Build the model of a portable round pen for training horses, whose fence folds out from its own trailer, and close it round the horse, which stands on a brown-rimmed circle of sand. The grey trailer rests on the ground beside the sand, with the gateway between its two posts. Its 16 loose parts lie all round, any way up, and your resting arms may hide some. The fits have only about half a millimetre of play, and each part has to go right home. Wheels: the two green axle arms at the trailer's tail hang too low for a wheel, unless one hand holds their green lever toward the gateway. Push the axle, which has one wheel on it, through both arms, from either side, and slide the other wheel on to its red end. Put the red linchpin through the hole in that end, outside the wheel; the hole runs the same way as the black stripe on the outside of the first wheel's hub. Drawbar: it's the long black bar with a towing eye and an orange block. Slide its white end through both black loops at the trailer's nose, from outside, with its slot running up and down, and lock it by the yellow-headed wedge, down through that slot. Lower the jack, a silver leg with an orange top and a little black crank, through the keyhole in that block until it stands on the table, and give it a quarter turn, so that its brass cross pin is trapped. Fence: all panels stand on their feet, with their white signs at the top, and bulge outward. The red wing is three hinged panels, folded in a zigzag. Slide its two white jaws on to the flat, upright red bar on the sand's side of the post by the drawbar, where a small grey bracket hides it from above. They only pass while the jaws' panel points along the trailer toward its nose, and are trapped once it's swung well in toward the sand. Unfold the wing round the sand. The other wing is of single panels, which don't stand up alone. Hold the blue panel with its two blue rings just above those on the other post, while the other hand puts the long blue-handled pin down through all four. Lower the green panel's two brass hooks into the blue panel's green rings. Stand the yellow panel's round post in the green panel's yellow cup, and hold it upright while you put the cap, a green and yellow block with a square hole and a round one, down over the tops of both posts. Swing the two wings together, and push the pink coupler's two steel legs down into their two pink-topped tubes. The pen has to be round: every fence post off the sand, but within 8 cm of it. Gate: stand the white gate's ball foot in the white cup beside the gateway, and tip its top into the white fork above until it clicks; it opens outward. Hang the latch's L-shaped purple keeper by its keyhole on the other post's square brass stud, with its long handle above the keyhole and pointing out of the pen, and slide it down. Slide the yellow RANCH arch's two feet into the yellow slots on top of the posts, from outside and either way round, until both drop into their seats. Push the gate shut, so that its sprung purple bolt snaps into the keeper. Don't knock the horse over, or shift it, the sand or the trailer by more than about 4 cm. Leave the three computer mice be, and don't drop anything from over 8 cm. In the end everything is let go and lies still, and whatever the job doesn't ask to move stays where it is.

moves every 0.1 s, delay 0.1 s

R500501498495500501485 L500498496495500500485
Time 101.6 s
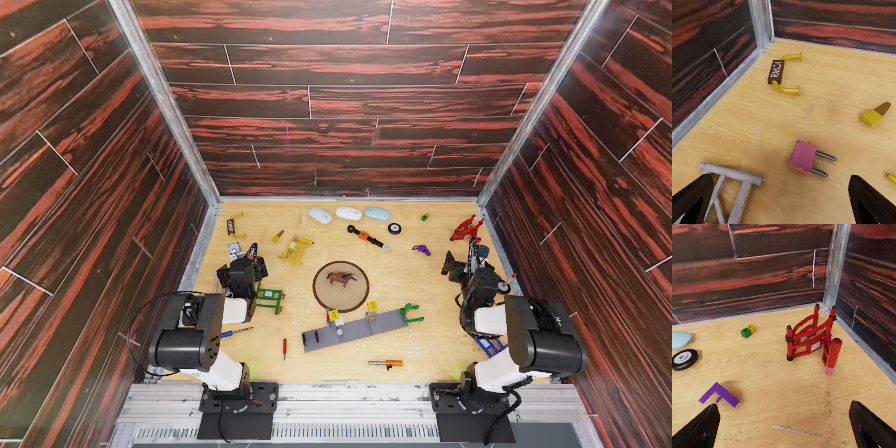C551 R605697376518525595598505480095 L421707376464544583593505538094

R499502496490500501485 L500496492491500500485
R499491496488499501491 L501480491489501500492
R498477498488499500500 L502465494490502500500
R496480498482497500479 L505465491485506499479
R494491494475495500480 L509474485478510498480
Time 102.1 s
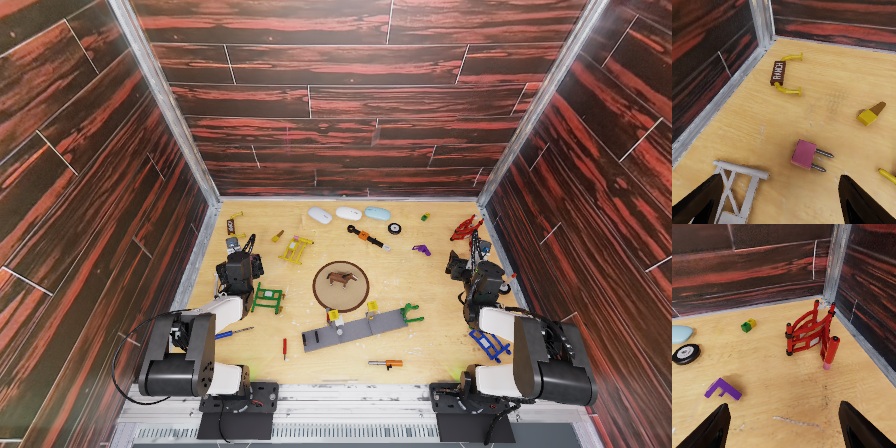C551 R605693375517533593598504480076 L422698375465549580593507537076

R492505486466494500490 L513488471466514496489
R490513477460492501500 L515496460459517495500
R488509464458491501500 L518492445456519492500
R486503453457491502500 L520488433455519489500
R484494440458491503500 L522479424459518487500
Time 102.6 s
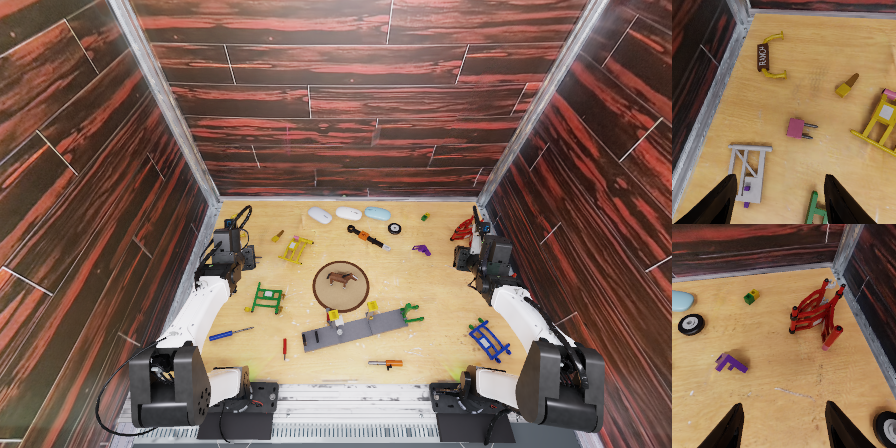C551 R603687373511563577599499486061 L425685369480573565598511518060

R483488431459491504500 L523471421464516486500
R483481425462491504500 L519470436475512489500
R483475423465491504500 L513469454485508492500
R487473440476493503500 L508482470491505495500
R490471458486495503500 L505492480494503497500
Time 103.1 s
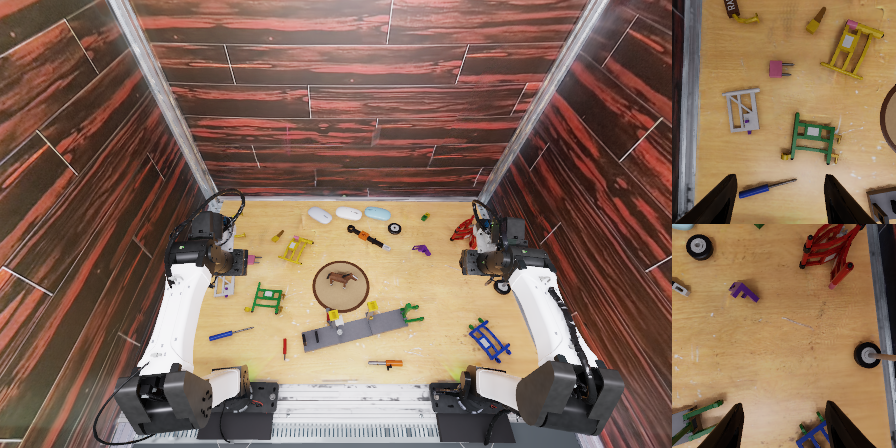C551 R599677355504588547600498496061 L430671352497590543600503502060

R493482473492496502500 L504499486496502498500
R494490482495497502500 L502498490498501498500
R495496488497498501500 L502497493
R496496491 L501497494
R497494494 L501497495
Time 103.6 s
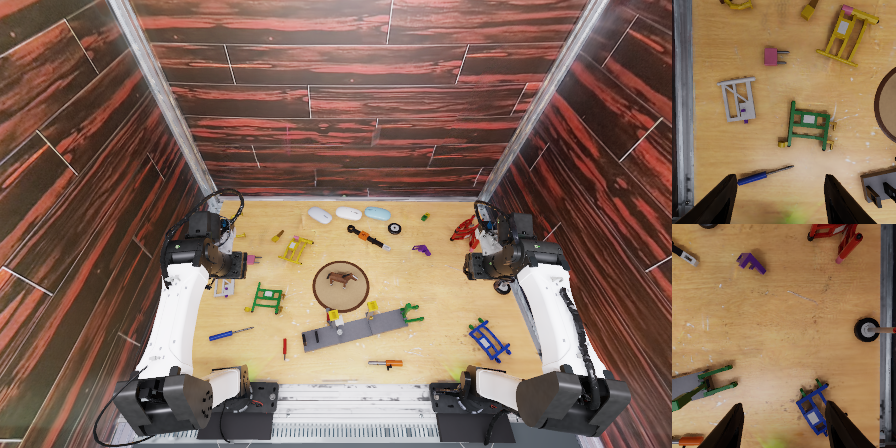C551 R598672348501592538600499498061 L431671349499592540600501501060

R498494495 L500497498
R498494496
R498495499
R499497500
hold
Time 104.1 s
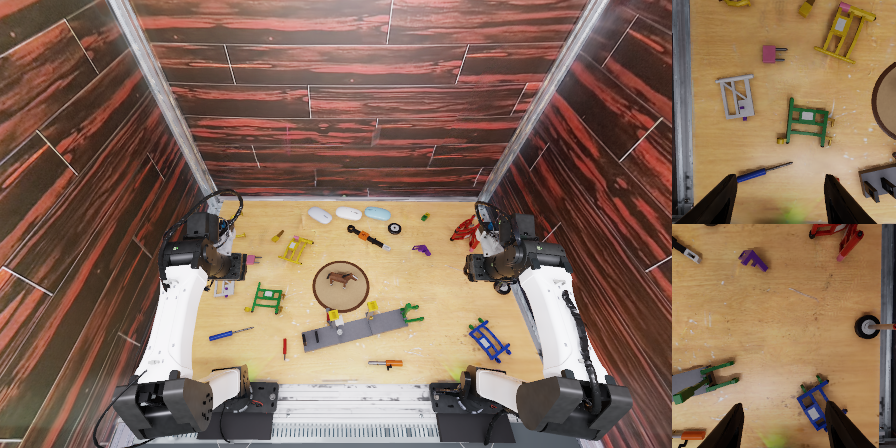C551 R597671346501592538600500499061 L431670347500592539600500500060

hold
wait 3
R494499520504495501500
R487499539508489502500
R477503562510483503500
R470509577512479504500
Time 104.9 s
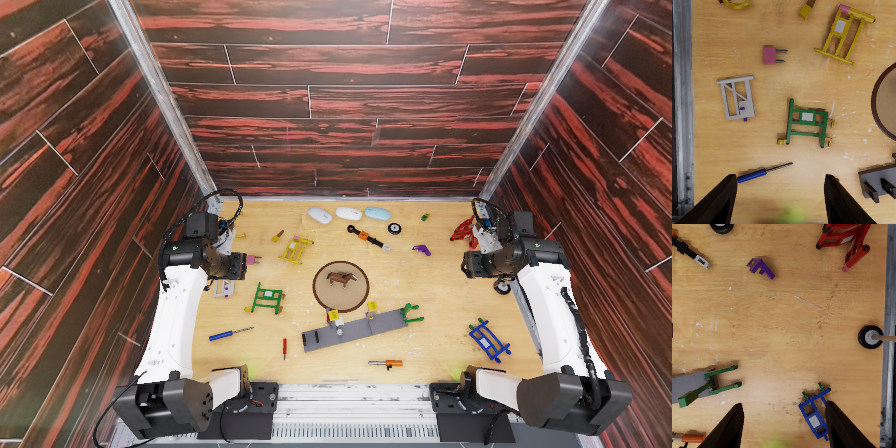C551 R595671351497591541600501505061 L431670348500592540600500500060

R463515582512478504500
R459516582513477504500
R455518578514477504500
R452520575515477505500
R449525569514477505500
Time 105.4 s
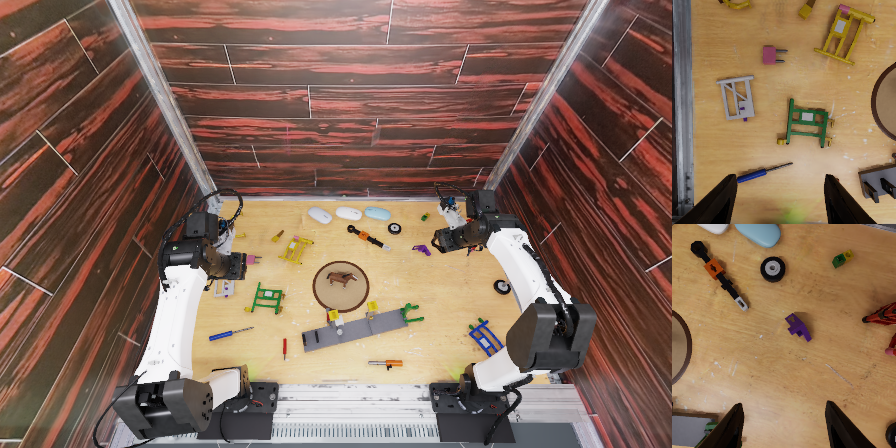C551 R581679379480587546594504533061 L431670348500592540600500500060

R446528566514477505500
R443532561514477505500
R441535557514477506500
R439539550514477506500
R437541545514477506500
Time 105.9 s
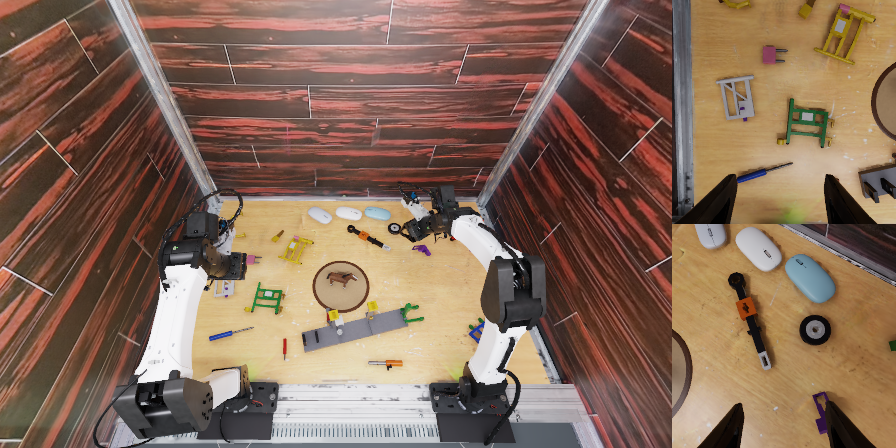C551 R560694401462580547580504559061 L431670348500592540600500500060

R437545536513477506500
R438547531513478506500
R449546521509483505500
R460544513505487504500
R476527508503492503500
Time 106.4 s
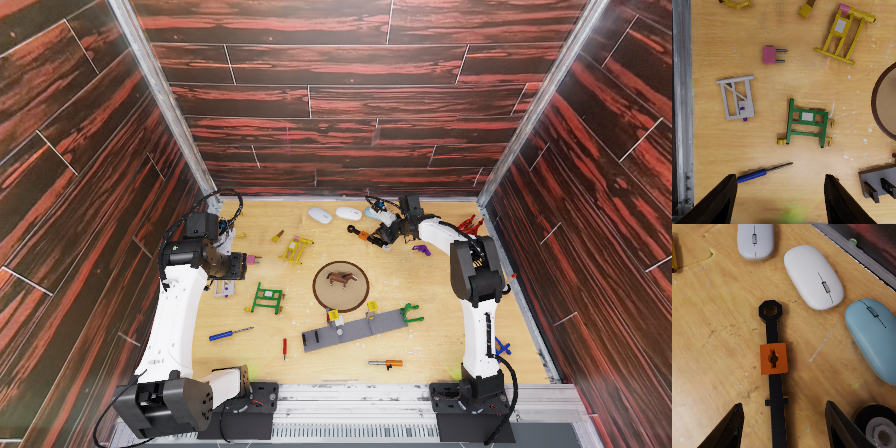C551 R538713411446573542562501579061 L431670348500592540600500500060

R487514507503496502500
R495505506503498502500
R497505505502499502500
R497506503
R497507503
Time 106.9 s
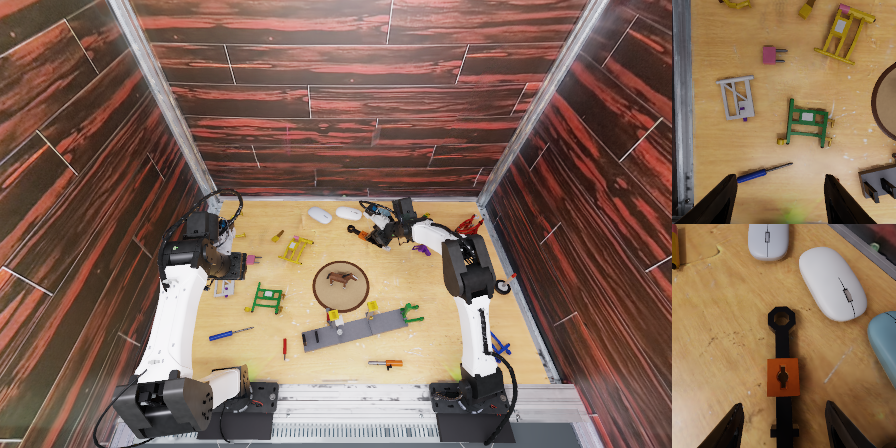C551 R534716412443571541558500581061 L431670348500592540600500500060

R498508502
R499508501
R500506500
R500503499
hold
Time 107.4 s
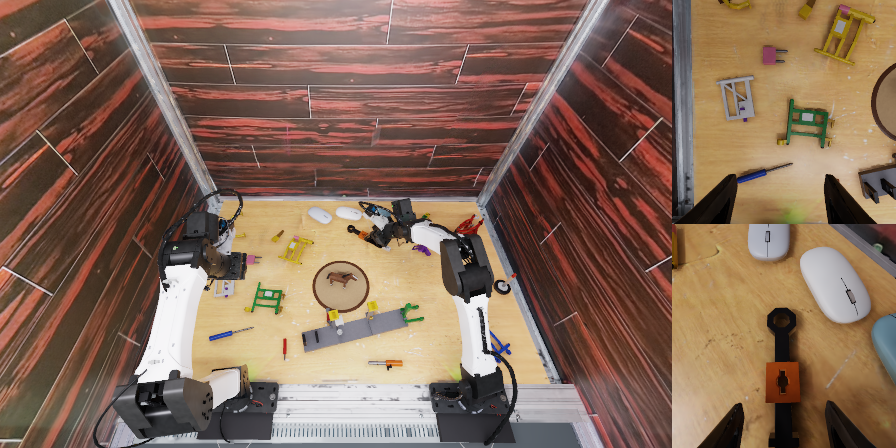C551 R533718413442571541558500582061 L431670348500592540600500500060

hold
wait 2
R497506502
R493510505
R492511505
R491511505
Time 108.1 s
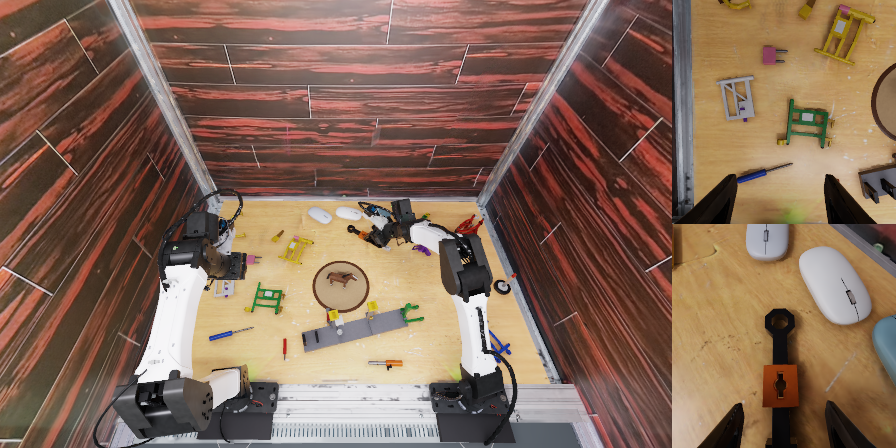C551 R532720414442571541557500582061 L431670348500592540600500500060

R491508504
R492505506
R493505506
R495504505
R495506504
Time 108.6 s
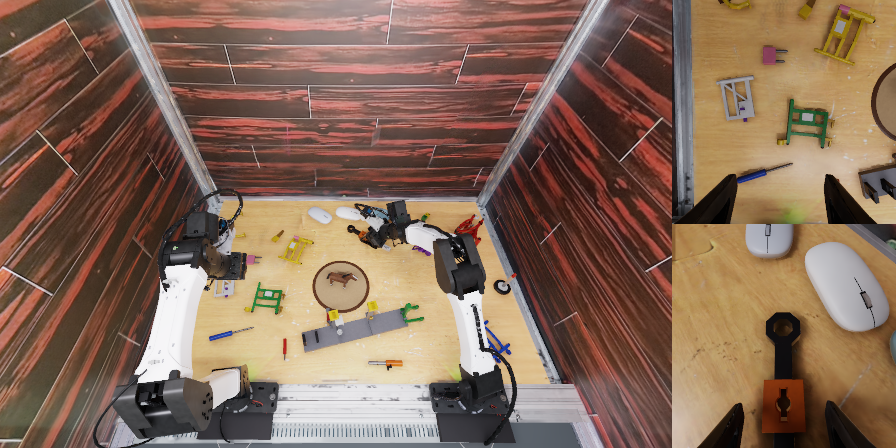C551 R530723415441570540557501582061 L431670348500592540600500500060

R495506504
R496505503
R497503503
R499501502
R500501503
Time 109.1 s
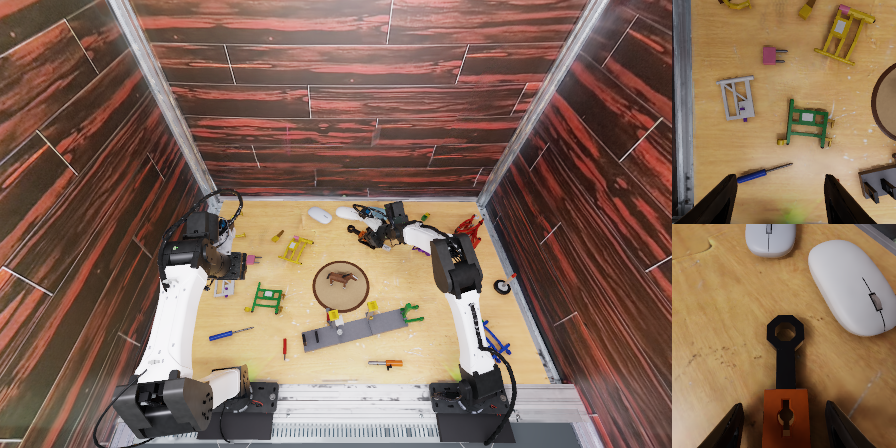C551 R528724416441570540556501583061 L431670348500592540600500500060

R500501502
R500501502
R500501502
R500501502
hold
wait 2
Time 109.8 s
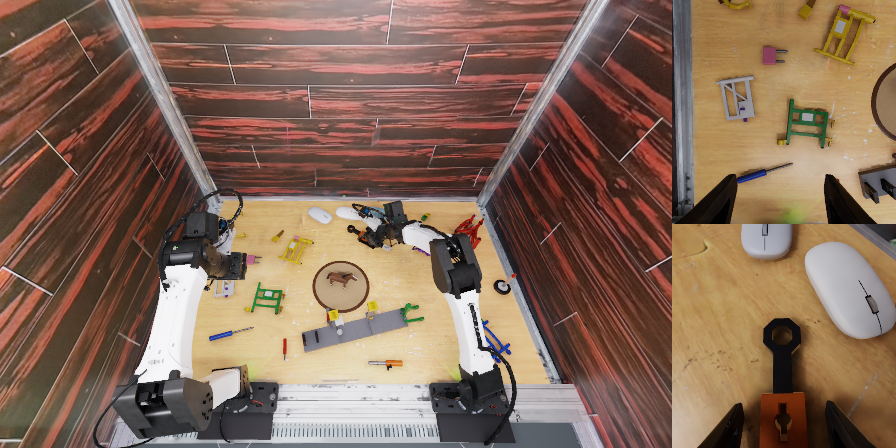C551 R528724416442571541557500582061 L431670348500592540600500500060

R500501499500500499470
R500501499500500499470
R500501499500500499470
R500500499500499500484
R500500499500499500487
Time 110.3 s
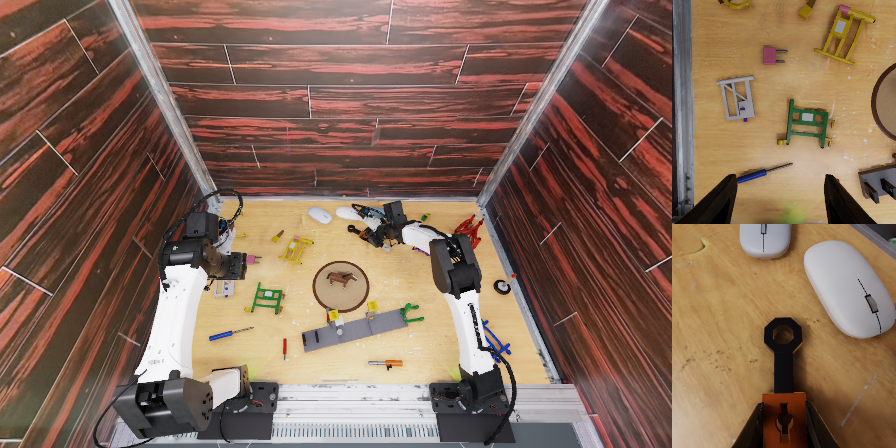C551 R528724416443571541558500582030 L431670348500592540600500500060

R501500499500500500487
R501500499500500500487
R501501499
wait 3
R499493497500499499490
R497484494500498498490
R486471484503495497490
R475458474506492495490
R462445459509489495490
R453434452513486496490
R455432448516486496490
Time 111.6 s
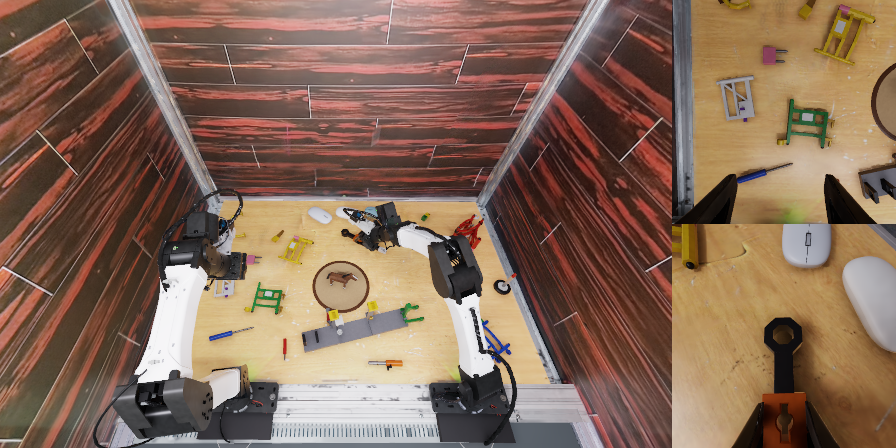C551 R520719407443573538551495586030 L431670348500592540600500500060

R460436446516486497490
R467443443516487497490
R471447442516487497490
R473450440515487499490
R473451439515487501490
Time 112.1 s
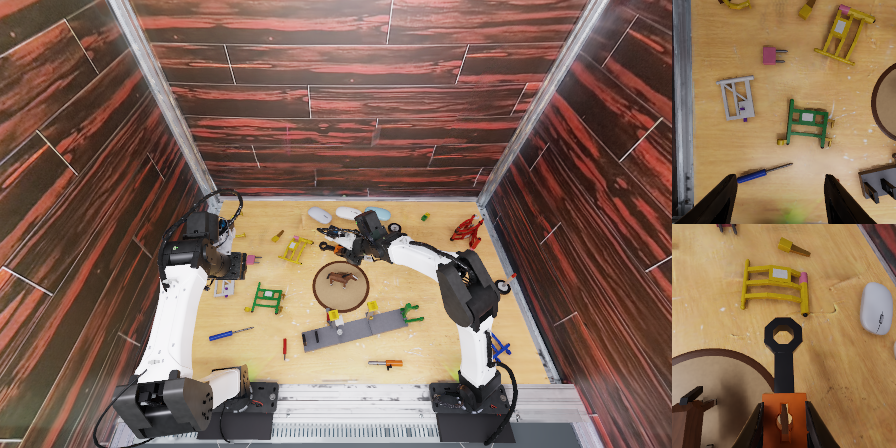C551 R502702382439571535530481593030 L431670348500592540600500500060

R466462442510487503490
R459473446505488504490
R448487452499488504490
R444498455495489504490
R440505457492490504490
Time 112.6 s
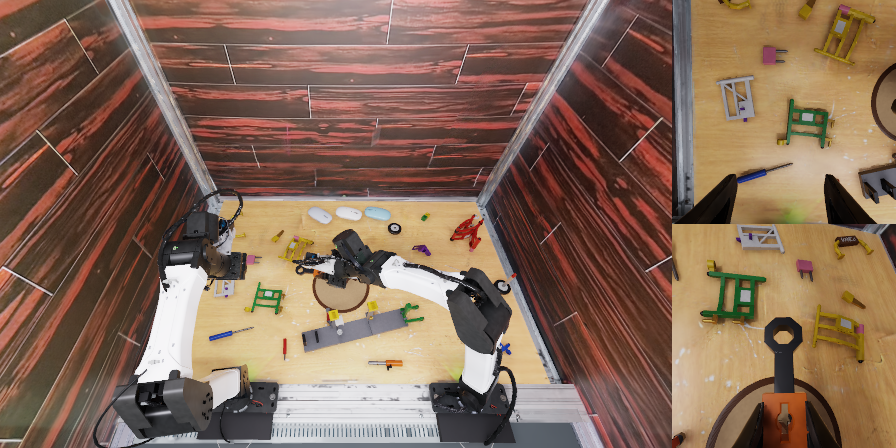C551 R485695357432569525510475596030 L431670348500592540600500500060

R440513455490490503490
R443516449489489502490
R444515445489489502490
R448513441489489502490
R451514439488489501490
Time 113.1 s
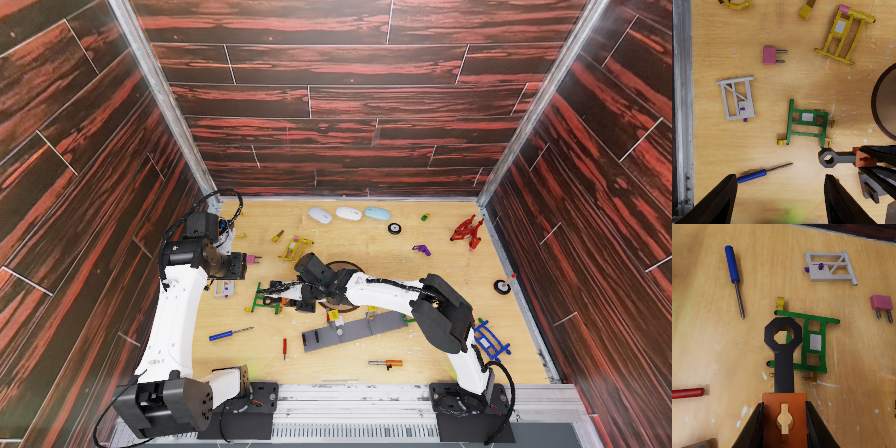C551 R462704337430571507495486599030 L431670348500592540600500500060

R456515437489489500490
R459516437489489500490
R471516445491491500490
R480516453492492500490
R495510474495495500490
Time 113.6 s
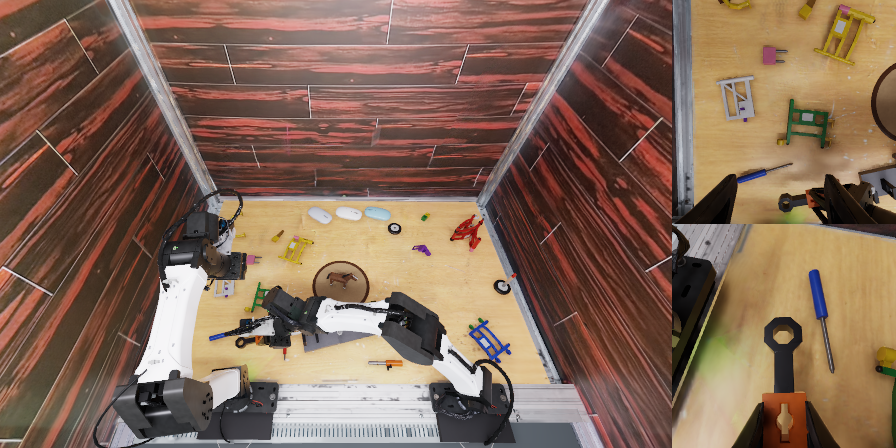C551 R446714312432572488479497598030 L431670348500592540600500500060

R502504490497498502490
R502498500498500503490
R502495502498500503490
R497488502498500504490
R496486502499500504490
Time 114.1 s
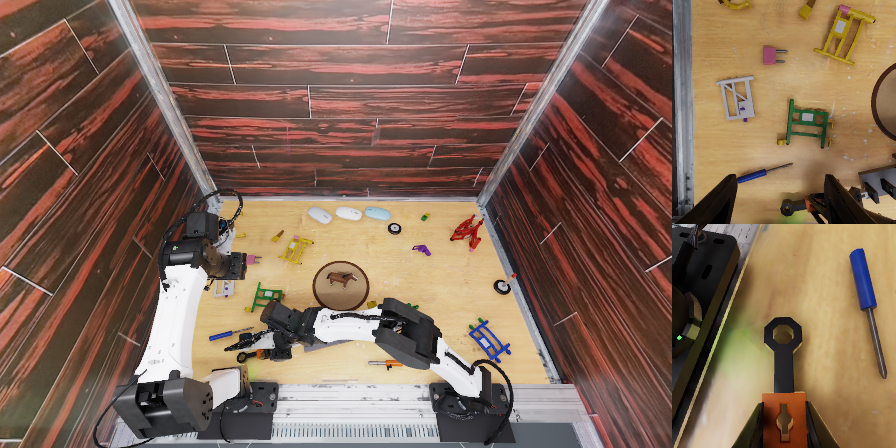C551 R447720307434574484476500597030 L431670348500592540600500500060

R497487501499500504490
R497487502499500503490
R498488501499500503490
R498489501
R498489501
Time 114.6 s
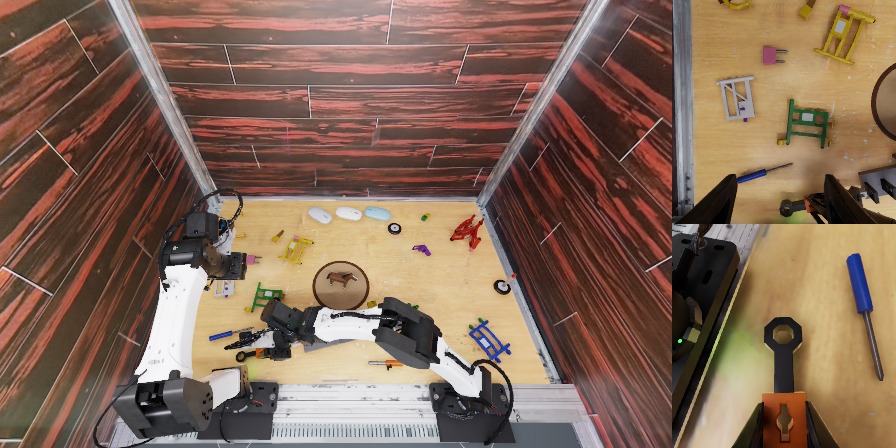C551 R446720307433573483476501597030 L431670348500592540600500500060

R498490500
R498491500
R499491500
R499494500
R499497500
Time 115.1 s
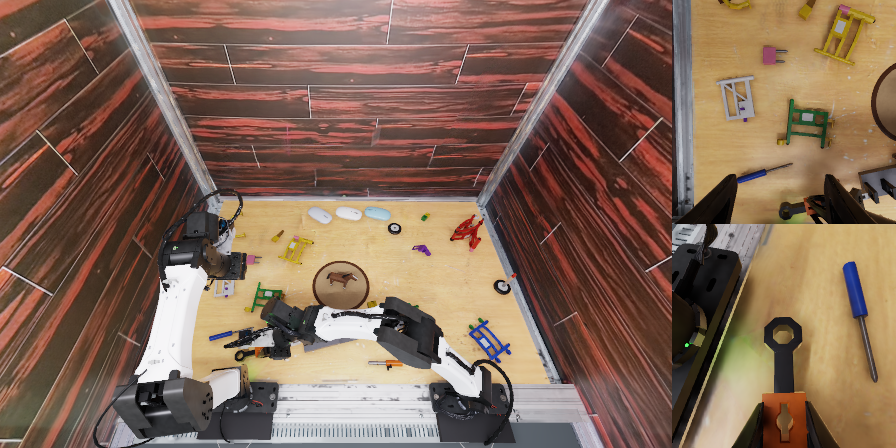C551 R446717307432571483476501597030 L431670348500592540600500500060

hold
R500502500
R500502500
R500502500
R500502500
R500502500
R500502500
R500502500
R500502500
hold
R500502500
R501502500
R502501501
R503501501
R504501501500500501490
R505501502
R506500502
R505498502
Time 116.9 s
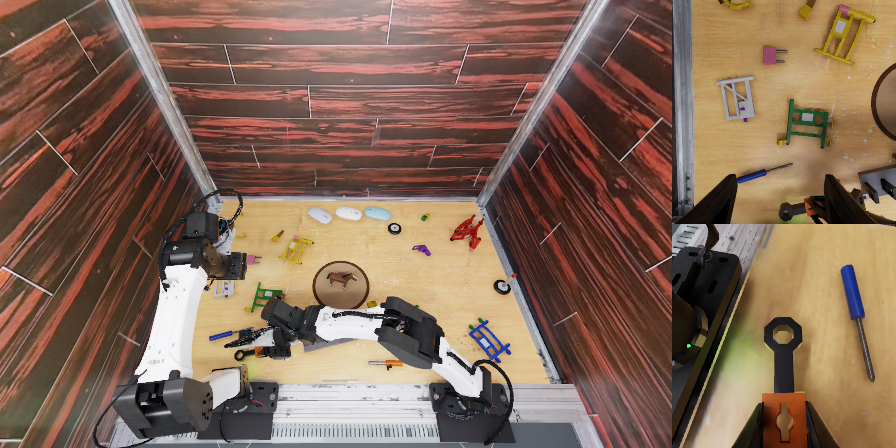C551 R446717307432571483477500597030 L431670348500592540600500500060

R503496501
R502495500
R502495500
R502495500
R500495500
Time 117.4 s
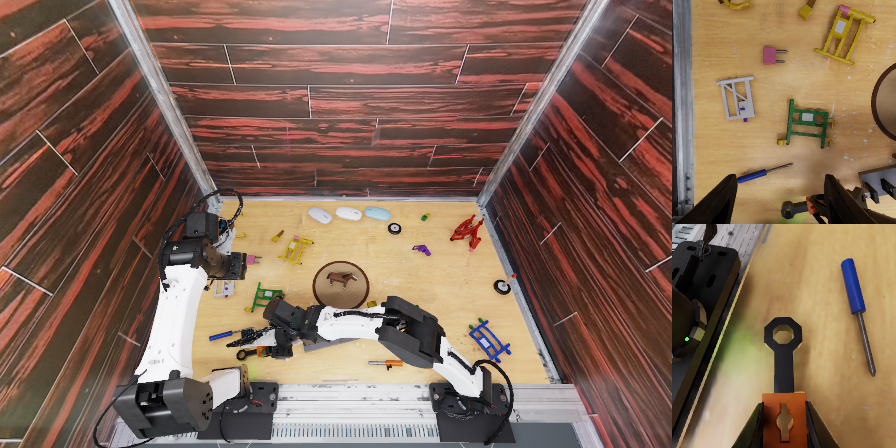C551 R447718308432571483477501597030 L431670348500592540600500500060

R500497500
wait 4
R500501498
R500502497
R500502497
R499501497
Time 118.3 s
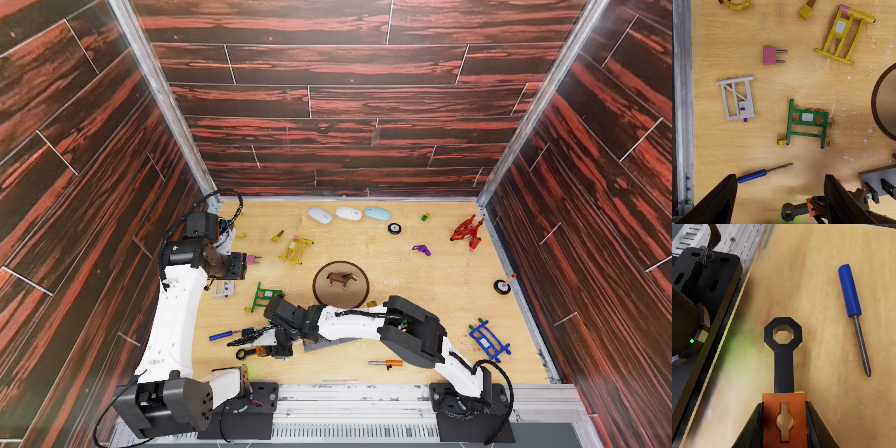C551 R447717308431570483477500597030 L431670348500592540600500500060

R499500498
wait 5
R500500502
R501500504500502500490
R502500504
R503500503
R503500502
R503500502
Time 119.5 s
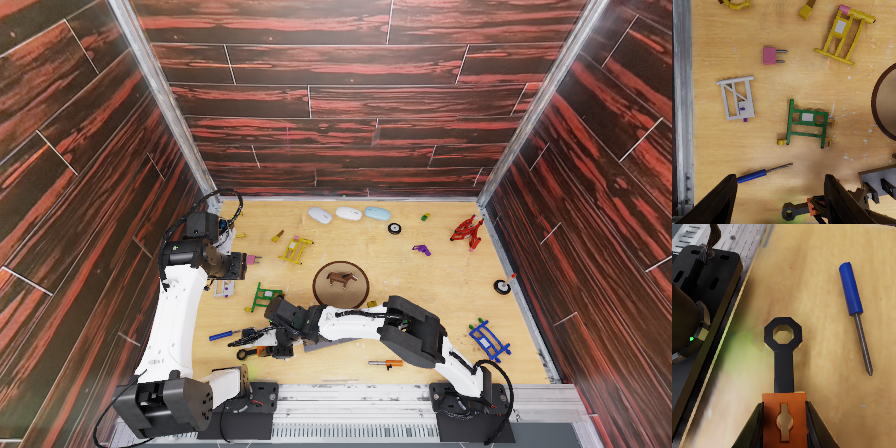C551 R448717308431570483477500597030 L431670348500592540600500500060

R504501503
R505502503
R507503504501501498490
R509505504
R511506505
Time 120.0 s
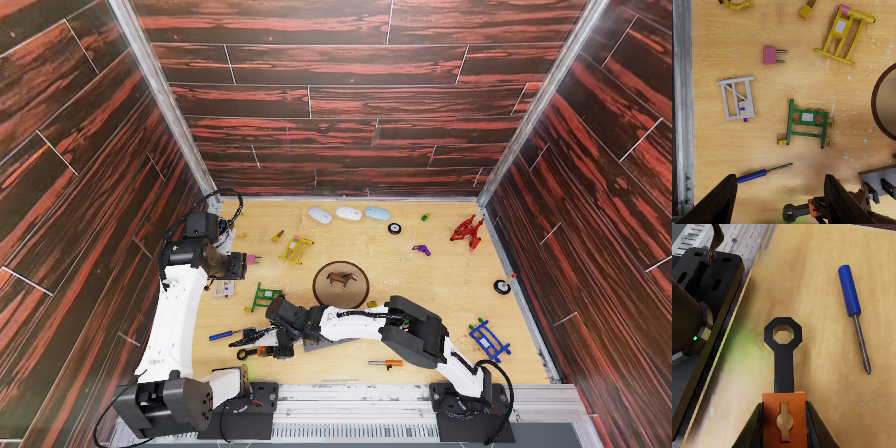C551 R448716307430570484477500597030 L431670348500592540600500500060

R513506506
R512506505500501497490
R513508504499501497490
R512507503499500497490
R512507503
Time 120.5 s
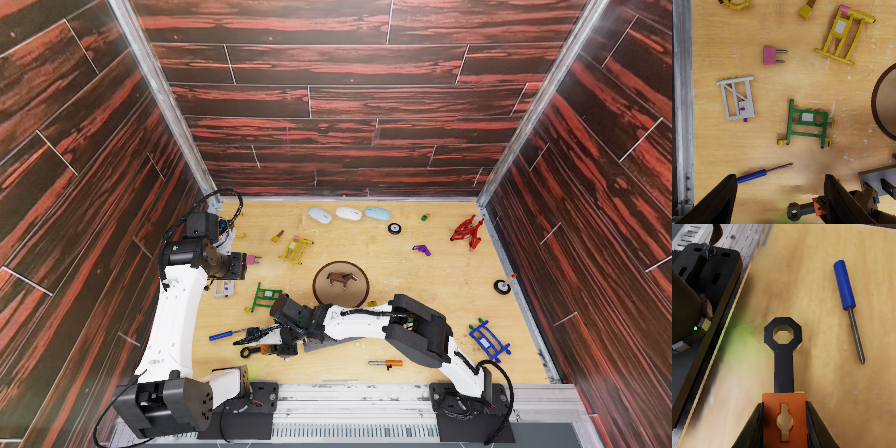C551 R451716309430569485478499597030 L431670348500592540600500500060

R513507503
R513507502
R513506502
R511506502
R511506502
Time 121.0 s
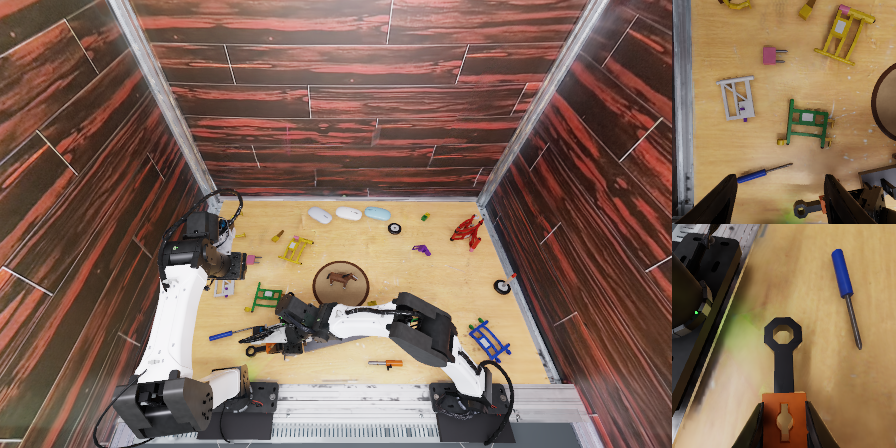C551 R454716310430570485478500598030 L431670348500592540600500500060

R510505502
R509505502
R508505501
R508505501
R510506501
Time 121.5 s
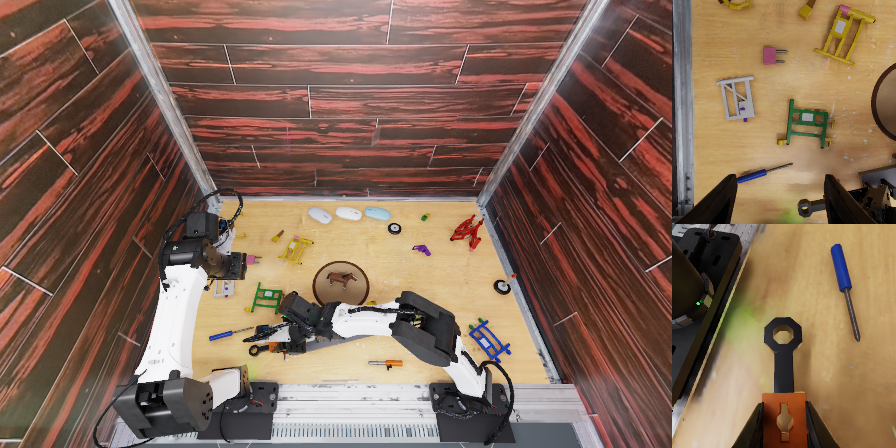C551 R456716310430570485478500598030 L431670348500592540600500500060

R511505502
R512505502
R512506502
R511505502
R512506503
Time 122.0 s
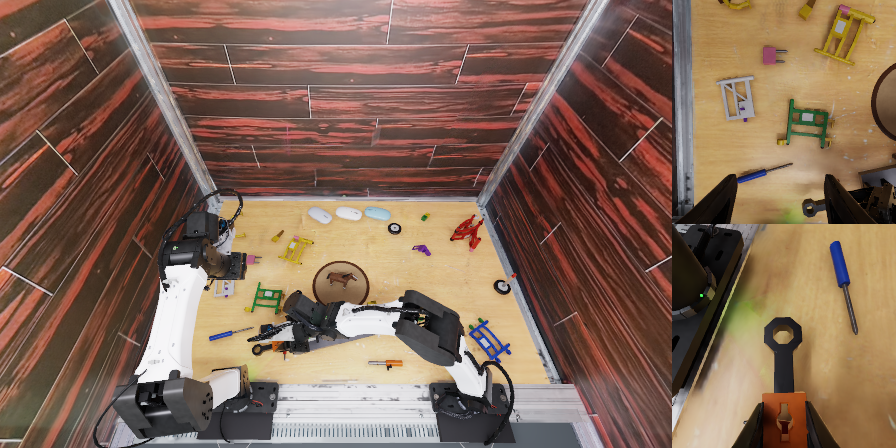C551 R458716311430570485478499598030 L431670348500592540600500500060

R515507503499500497490
R500500500500500500490
R500500500
hold
hold
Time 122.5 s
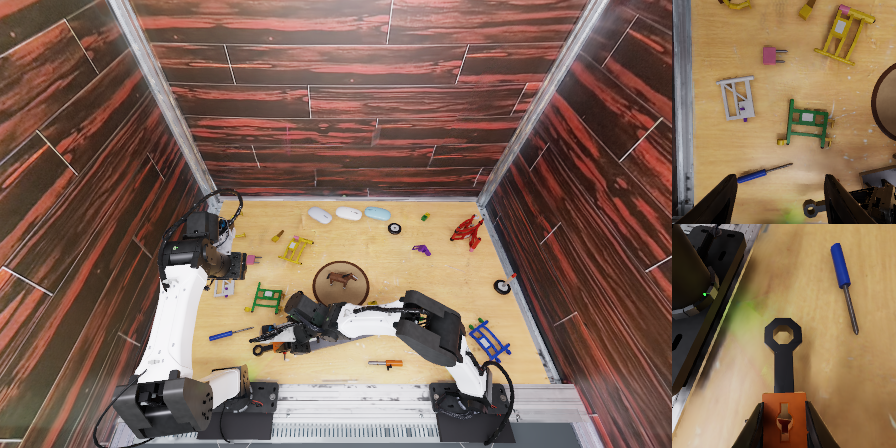C551 R459716310429569485477498597030 L431670348500592540600500500060

R501503502
R503505503500501497490
R503506503500501497490
R506507503500501496490
R509508504499501495490
R510508504499501494490
R512508504499501495490
R515508505499500495490
R516508505499500495490
R518508505499500495490
R519508506499501495490
R519508507499501495490
R518508507499501495490
R518508508499502495490
R518508508500502494490
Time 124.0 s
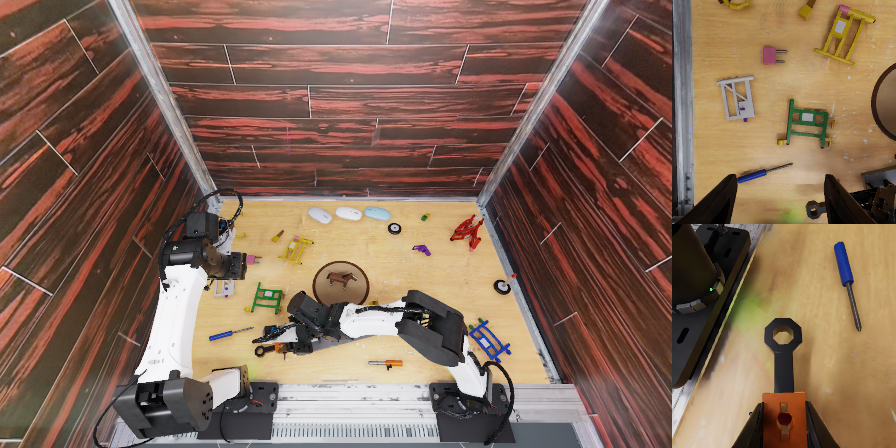C551 R461716310429568484476499597030 L431670348500592540600500500060

R517508509500502494490
R516508508500502494490
R513507507500502495490
R509506506500501497490
R509506506500501497490
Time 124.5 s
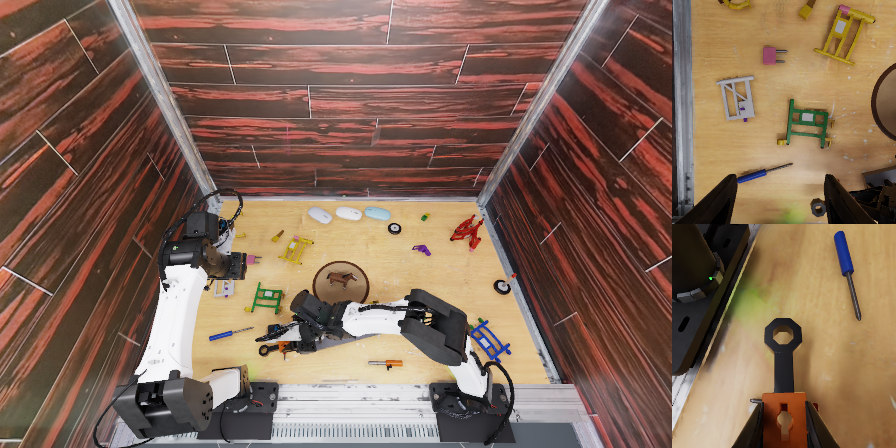C551 R463716310430570483477500597030 L431670348500592540600500500060

R508506506500501497490
R507506505500502497490
R506505505501502497490
R505505504500502497490
R504505504
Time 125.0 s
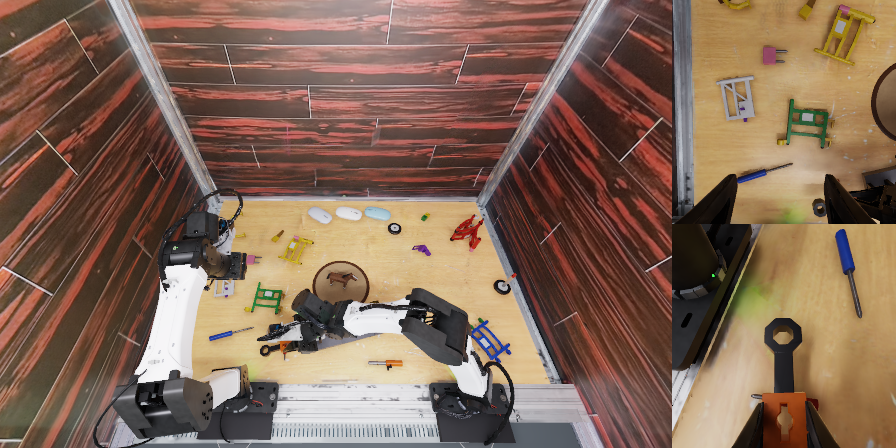C551 R464716311431570482476500597030 L431670348500592540600500500060

R504505504
R504505503
R503504503
R502502502500501499490
R500500502
R500501502500500499518
R500501502500501499518
R499500501500500500514
R492495492500497504500
R489493491500497505500
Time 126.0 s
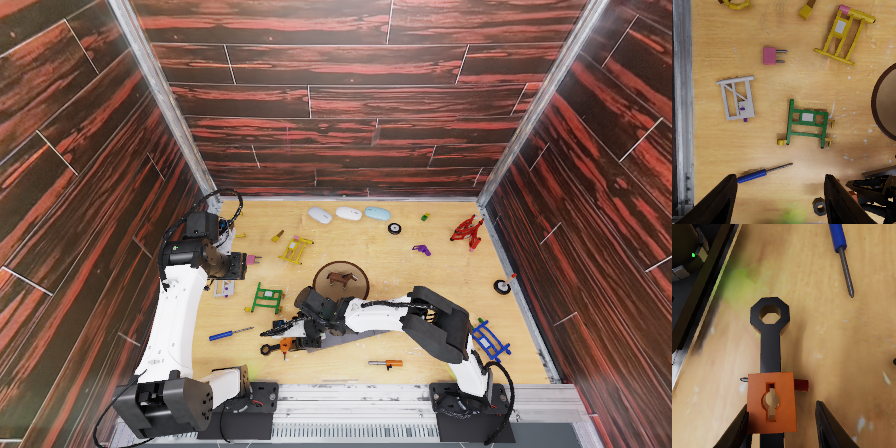C551 R467718314434573485479502598047 L431670348500592540600500500060

R489493491500497505500
R489493491500497505500
R489493493501497505500
R490493495501498505500
R492494496500498504500
R495497497
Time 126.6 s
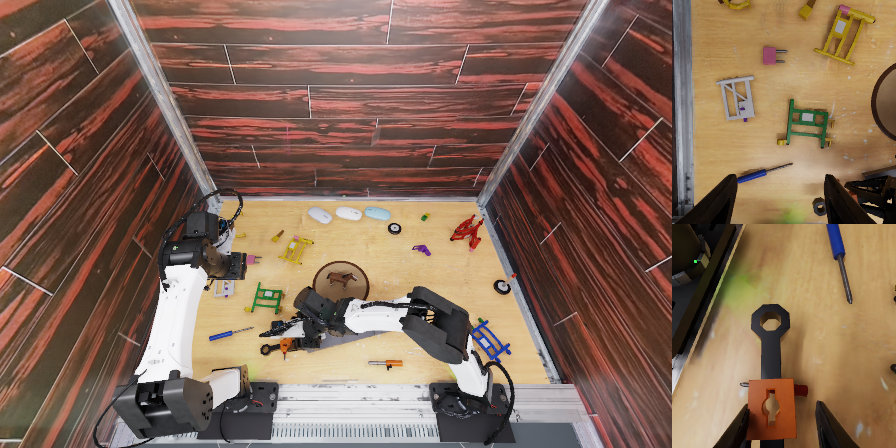C551 R466717313432572485479500598047 L431670348500592540600500500060

R498499497
R499499497
R499500498
R499500498
R499500498
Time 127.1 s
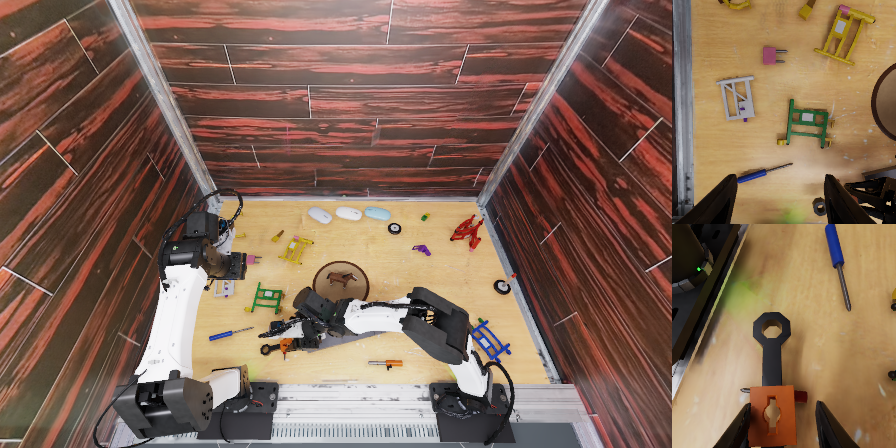C551 R465717313431571485478499598047 L431670348500592540600500500060

hold
R501502499
R502504499
R502504499
R502504499
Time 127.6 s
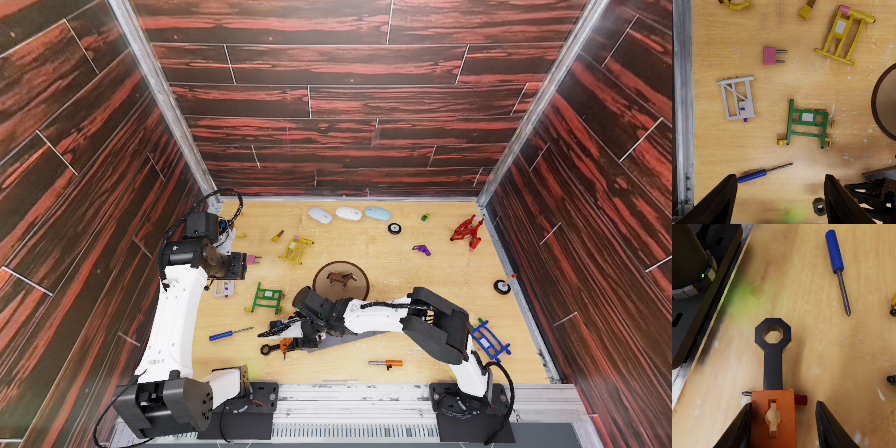C551 R464716313430570484478499597047 L431670348500592540600500500060

R502504499
R502504499
R502504499
R502503499
R501503499
R501503500
R501502500
R501502501
R501502501
R501502501
R506497501 L503501519505504498492
R512492502 L506502539511508497492
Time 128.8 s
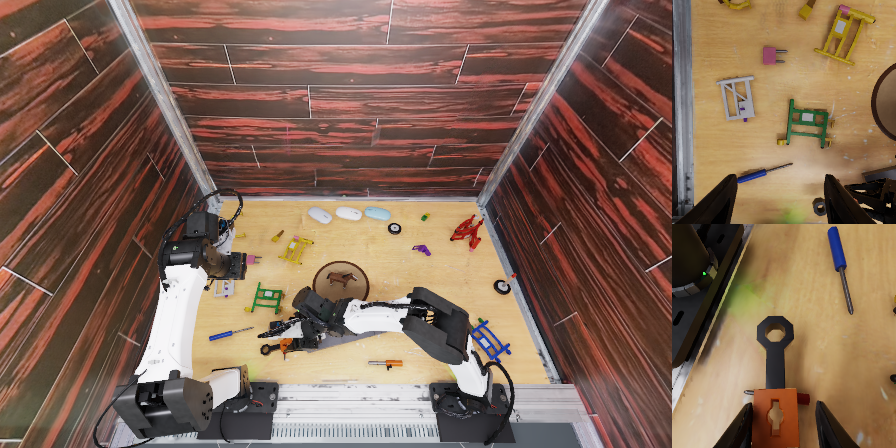C551 R464716312431570484477500597047 L431670348500592540600500500058

R517487502 L509507561516512494495
R521481501 L510512575519515493500
R515477503 L511517580521517492500
R508477504502499503500 L512519581522519492500
R504483503501499503500 L513519579525521493500
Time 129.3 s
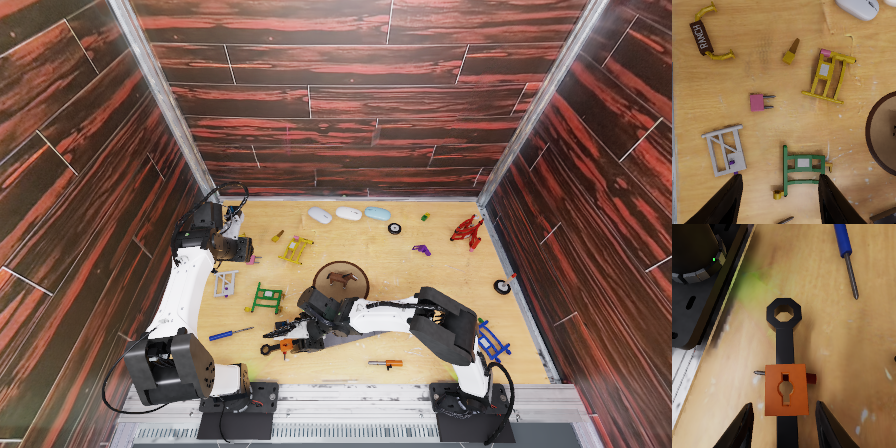C551 R469715312433572483477502597047 L433677370511585551599494488052

R503489501 L513519579527522494500
R503488502 L513522575530524495500
R502488502 L513523573532525495500
R502488502 L513529564534526496500
R501491501 L513532557535527497500
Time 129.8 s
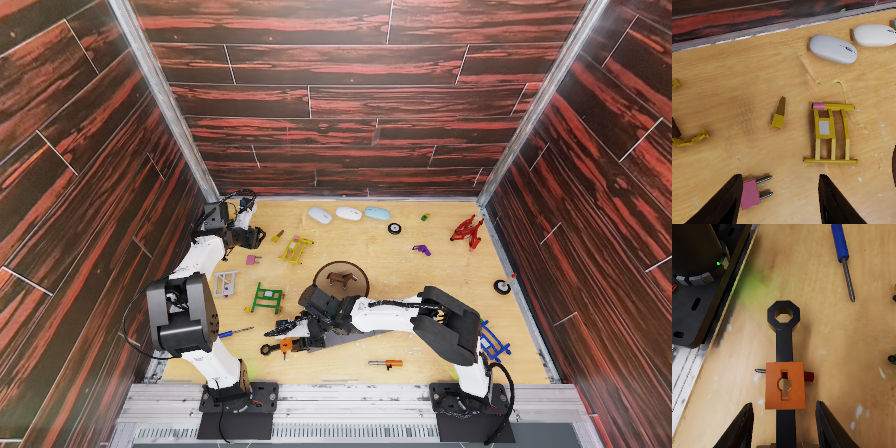C551 R470713312432571483477501597047 L435692396531569565593492464052

R501496500 L512540541531524498500
L511545529526520499500
R501503500 L509543512516514499500
R501503500 L507539502508509498500
L505519500506506499500
